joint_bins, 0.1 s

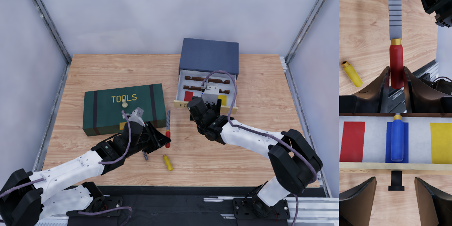R joints 43 91 53 -5 41 31, 354 -109 120, 86 -10 -51, -11 -99 0, 57. L joints -47 60 30 1 -2 -64, 212 46 145, 61 -61 -50, 0 -63 77, 19. Camera -176 13 974, 52 2 -85, 1 -100 -1

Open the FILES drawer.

133 124 127 122 131 133 166 128 128 128 128 128 128 0
